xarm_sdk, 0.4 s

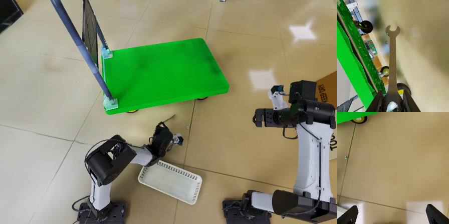R 280 -358 307, 45 1 -89, -3 -100 -3, 95. L 389 60 75, 93 -3 -36, -33 30 -89, 30. Camera -98 38 931, 56 -2 -83, -2 -100 1
right.set_servo_cartesian([279.8, -358.4, 307.1, -178.4, -27.0, -2.2])
right.set_gripper_position(850)
left.set_servo_cartesian([388.9, 60.1, 75.2, -112.1, 15.7, -98.4])
left.set_gripper_position(267)

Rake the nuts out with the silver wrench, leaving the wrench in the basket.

right.set_servo_cartesian([279.7, -358.4, 307.2, -178.4, -27.0, -2.2])
left.set_servo_cartesian([427.8, 74.0, 90.1, -102.9, 16.4, -70.4])
left.set_gripper_position(0)
